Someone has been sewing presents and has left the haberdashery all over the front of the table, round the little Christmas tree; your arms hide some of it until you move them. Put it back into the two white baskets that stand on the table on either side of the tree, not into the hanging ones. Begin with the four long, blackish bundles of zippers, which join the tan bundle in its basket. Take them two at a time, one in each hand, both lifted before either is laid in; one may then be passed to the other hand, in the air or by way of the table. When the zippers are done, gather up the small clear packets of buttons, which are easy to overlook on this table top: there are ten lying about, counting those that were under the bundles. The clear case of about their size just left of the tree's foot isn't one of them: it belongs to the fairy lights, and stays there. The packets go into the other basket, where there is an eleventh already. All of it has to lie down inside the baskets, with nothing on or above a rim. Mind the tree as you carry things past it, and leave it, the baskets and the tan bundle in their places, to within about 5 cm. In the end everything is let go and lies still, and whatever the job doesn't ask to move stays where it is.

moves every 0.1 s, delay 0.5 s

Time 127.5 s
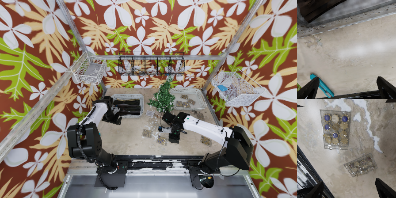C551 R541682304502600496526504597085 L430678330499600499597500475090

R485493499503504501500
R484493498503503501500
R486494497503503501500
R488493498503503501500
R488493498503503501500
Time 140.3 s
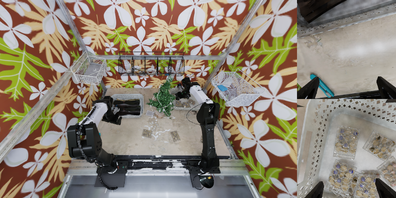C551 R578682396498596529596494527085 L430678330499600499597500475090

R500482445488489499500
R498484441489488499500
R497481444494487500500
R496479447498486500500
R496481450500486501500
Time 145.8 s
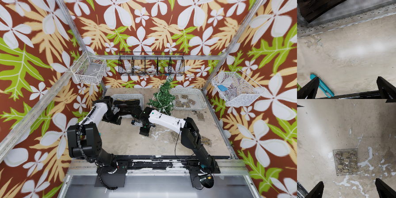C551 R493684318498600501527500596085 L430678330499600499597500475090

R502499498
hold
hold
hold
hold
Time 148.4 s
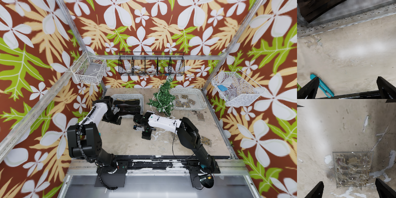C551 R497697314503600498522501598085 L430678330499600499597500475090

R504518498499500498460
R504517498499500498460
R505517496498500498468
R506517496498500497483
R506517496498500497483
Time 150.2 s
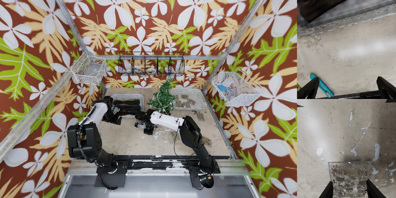C551 R501691320502600499521501598052 L430678330499600499597500476090

R500484501
R499486501
R499492501
hold
R501503500
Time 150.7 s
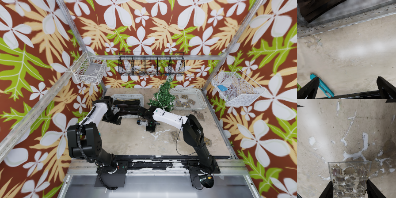C551 R504688321503600498521501598052 L430678330499600499597500476090

R500504500
R500504500
R500504500
R500503500
R500503501
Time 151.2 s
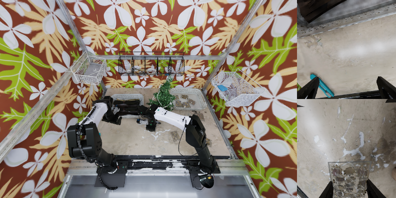C551 R504684322501600500521500598052 L430678330499600499597500476090

R500503500
R500503500
R500503500
R500503501
R500503500
R500503500
R500503500
R500503500
R500503500
R512502491
R524501481499498500490
R532499475
R532485477502497503490
R528478482505496506490
R528481483504496506490
R532484484503496504490
R535487487503496503490
R539486491502496503490
R541484494502496503490
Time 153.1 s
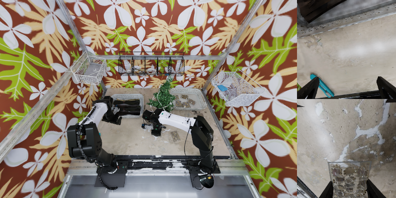C551 R515687313506600496520503598052 L430678330499600499597500476090

R541484498502495503490
R542485499502495502490
R544486501501494501490
R545487502500494501490
R545488505500493500490
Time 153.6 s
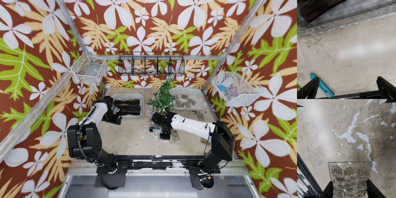C551 R529682306503600497516502599052 L430678330499600499597500476090

R545490506500493500490
R543491509499492500490
R543493511499492499490
R540493513499491500490
R538492515499491500490
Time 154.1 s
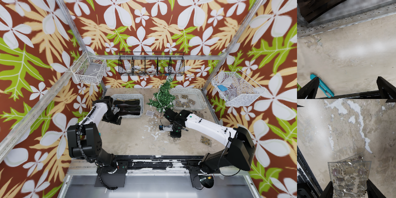C551 R545677309500600499514501599052 L430678330499600499597500476090

R534491520500492500490
R530490526501492501490
R526492531500493500490
R524495531499495500490
R521497532499496500490
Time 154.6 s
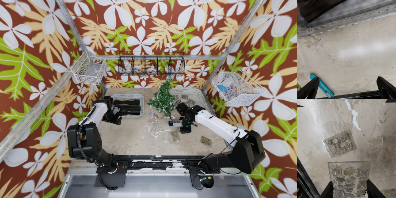C551 R562676315501600498512502599052 L430678330499600499597500476090

R520497533499497500490
R518498534
R516499536499499500490
R514500535
R513501535498501500490
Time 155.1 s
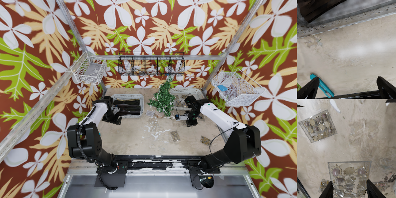C551 R574674328500600499509501600052 L430678330499600499597500476090

R515501534
R516502533498502500490
R518502531
R519501530497502500490
R520501530
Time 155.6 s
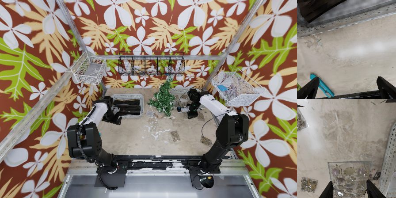C551 R581674345500600500510500600052 L430678330499600499597500476090

R522501528497501500490
R524502525498501500490
R525502524500501500490
R526502524503501500490
R526503525506501499490
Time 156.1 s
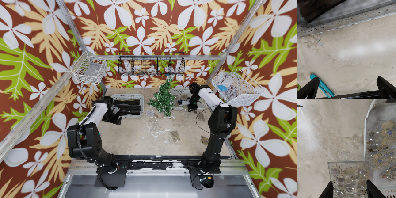C551 R587676363500600501513499599052 L430678330499600499597500476090

R527505526509501499490
R527507530512501498490
R528510535514501498490
R529513538515501498490
R529519537513501498490
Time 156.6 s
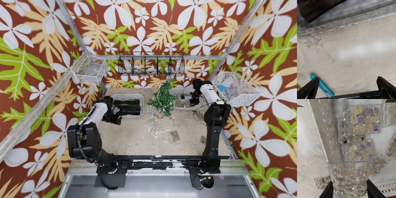C551 R597677377500600506517495598052 L430678330499600499597500476090

R527524536512501497490
R520530528508501498490
R513532521504500499490
R507530513501500500490
R504528507499500500490
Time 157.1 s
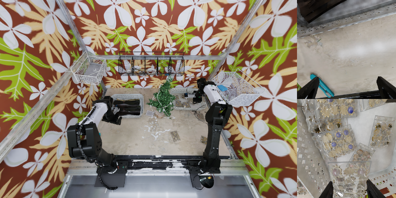C551 R607680387502598519519481596052 L430678330499600499597500476090

R504515506500500500519
R504503506502500500519
R504502505502500500515
R504502504
R504502503
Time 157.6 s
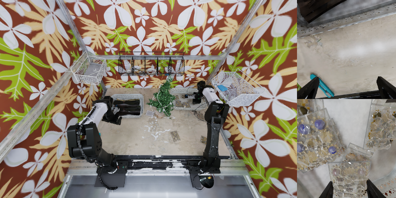C551 R613693394504597523521477595052 L430678330499600499597500476090

R503502502
R503488502503500499500
R502474502505500499500
R500456492504500498516
R499437483503501497516
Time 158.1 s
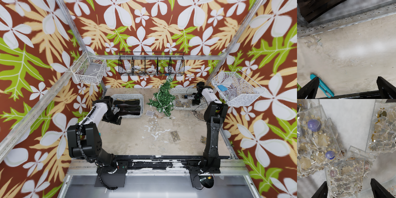C551 R613695395504597523521477595070 L430678330499600499597500476090

R499431469499502497509
R499434459495502497500
R499450451489503498500
R499467446484504498500
R499479443481505499500
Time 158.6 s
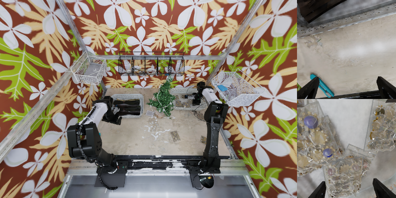C551 R613693395504597524521476595081 L430678330499600499597500476090

R500481442480505499500
R500481441483505498500
R501481440486505497500
R500484439490505496500
R501486444495505495500
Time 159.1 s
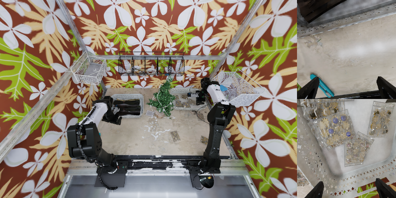C551 R612677383504599515521484596085 L430678330499600499597500476090

R502489449499505494500
R503491455502505494500
R504493459503505494500
R504495460503505494500
R504496459503505493500
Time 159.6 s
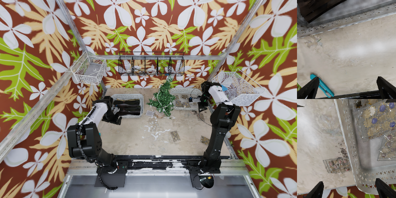C551 R611677363504600494525505597085 L430678330499600499597500476090

R504497458503504493500
R504497457503504493500
R504497457503504493500
R504498457502504494500
R503500456502504494500
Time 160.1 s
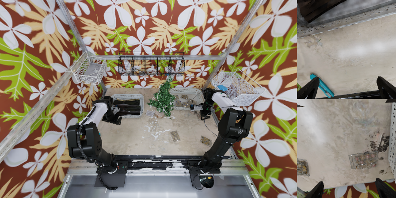C551 R610678344507599491529507596085 L430678330499600499597500476090

R503501455501505494500
R503502454501505494500
R503499469501504494500
R503499471501503495500
R503500473501503495500
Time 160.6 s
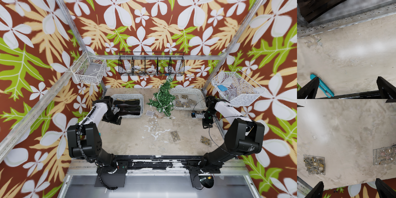C551 R610680327510599492532505595086 L430678330499600499597500476090

R502502468499503495500
R503499475499503495500
R503499479500502496500
R503500479499502496500
R503500477499502496500
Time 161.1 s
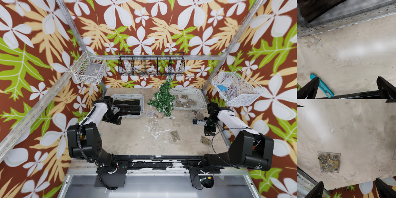C551 R609681315513599493535502594086 L430678330499600499597500476090

R502499480499502496500
R502499481499502496500
R502500481499502497500
R502500481499502497500
R502500482499502497500
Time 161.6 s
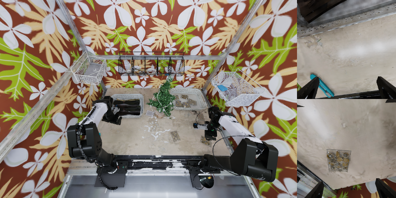C551 R609682308515599493537501593086 L430678330499600499597500476090

R502499485498501497500
R502499487498501497500
R502499489498501497500
R502499489498501497500
R502499489498501497500
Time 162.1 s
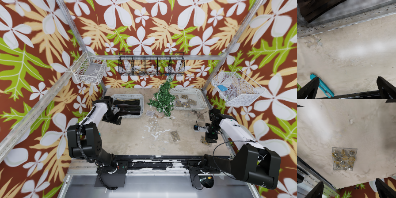C551 R609683304516599493538501593086 L430678330499600499597500476090

R502499489498501497500
R502499490498501498500
R501499493
R500500495
R500500497
hold
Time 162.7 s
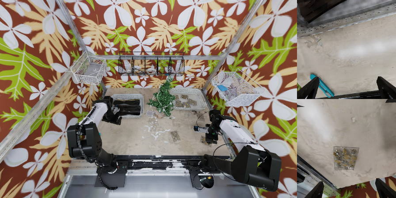C551 R609683303517598493538500593086 L430678330499600499597500476090

hold
hold
hold
R502511500501503500500
R504521499501506500500
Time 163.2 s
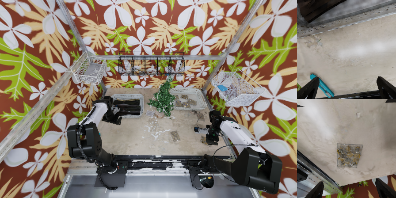C551 R610683301518598491539501592086 L430678330499600499597500476090

R505530500501506500500
R507532504502505500500
R507529508503503499500
R507526509504501499500
R506519511504500499500
R506515510504500499500
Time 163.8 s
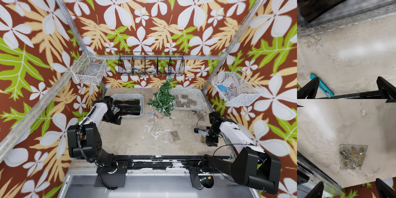C551 R610686298518598489542503591086 L430678330499600499597500476090

R505511509503499499500
R504511507
R502509506501498500460
R502506505501498500460
R502504505501498500468
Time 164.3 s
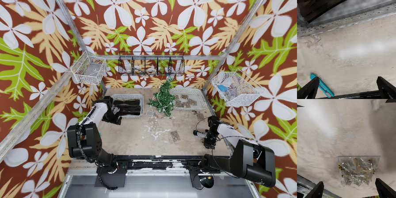C551 R612696297517598488546503589086 L430678330499600499597500476090

R501503504501498500483
R501503504500498500484
R501503504500498500484
R499493505
R497483506
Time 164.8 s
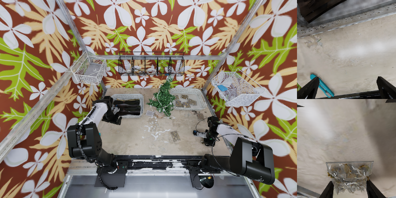C551 R613698298517598490547501588052 L430678330499600499597500476090

R495470516
R493460525
R491459531
R490464528
R491479513496502501490
R493489502496502501490
R495496495497502501490
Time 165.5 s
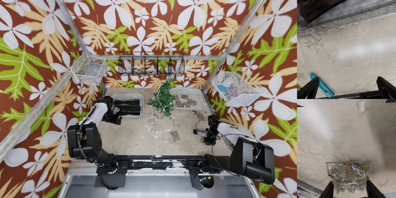C551 R613694301518598490546500589052 L430678330499600499597500476090

R496497497
R497497500
R497497500
R497497501
R498497502
